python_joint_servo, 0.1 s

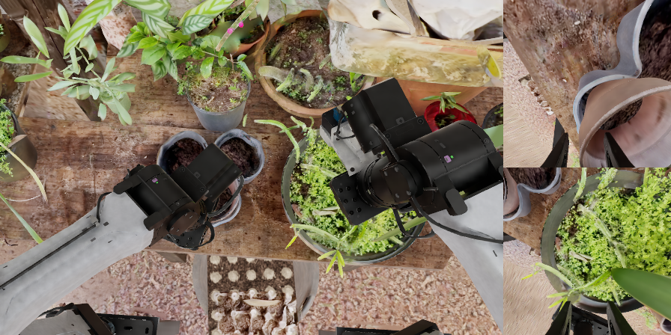R joints 28 80 86 -84 0 -3, 232 -151 221, 17 9 -98, 50 -86 1, 35. L joints -42 83 59 -57 -5 -114, 214 95 95, 17 -4 -98, 93 -31 18, 36. Camera 51 -7 797, 35 2 -94, 5 -100 0
right.servo_j([0.483, 1.400, 1.495, -1.470, 0.006, -0.052])
right.gripper.move(0.035)
left.servo_j([-0.730, 1.457, 1.038, -0.997, -0.080, -1.987])
left.gripper.move(0.036)

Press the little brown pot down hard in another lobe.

right.gripper.move(0.036)
left.servo_j([-0.726, 1.438, 1.090, -1.069, -0.072, -1.984])
